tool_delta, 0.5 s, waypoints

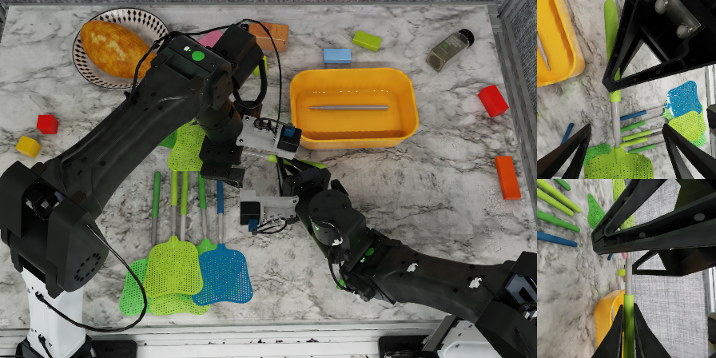R 35 709 303, -45 27 85, 6 -94 34, 12. L -29 704 308, 29 95 -10, -22 -4 -98, 91. Camera 850, 2 93 36, 100 -2 0

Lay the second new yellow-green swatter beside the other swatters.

R500500500500499500488 L492490497503493498501
